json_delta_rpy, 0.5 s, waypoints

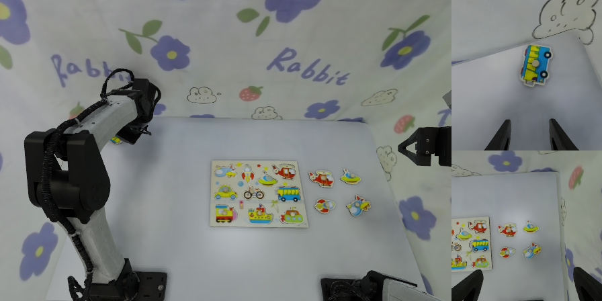R 277 -356 303, 47 -1 -88, -2 -100 0, 94. L 439 400 74, 14 60 -79, 96 -27 -3, 40. Camera 56 50 678, 48 1 -88, 3 -100 0

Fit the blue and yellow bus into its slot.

{"right": {"position": {"x": 0.2, "y": 0.0, "z": 0.1}, "rotation": {"roll": 0.0, "pitch": -0.1, "yaw": 0.0}}, "left": {"position": {"x": 24.6, "y": 56.8, "z": -3.7}, "rotation": {"roll": 5.7, "pitch": -2.5, "yaw": 11.1}}}
